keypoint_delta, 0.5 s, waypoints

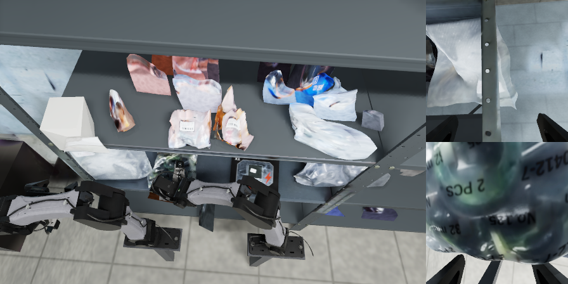R -128 1017 369, -20 86 47, 98 21 3, 78. L -482 846 317, 4 56 83, -100 -4 7, 92. Camera 1444, 2 87 50, 100 -2 0

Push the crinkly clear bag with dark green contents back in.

R500505509499501499508499500 L500500500
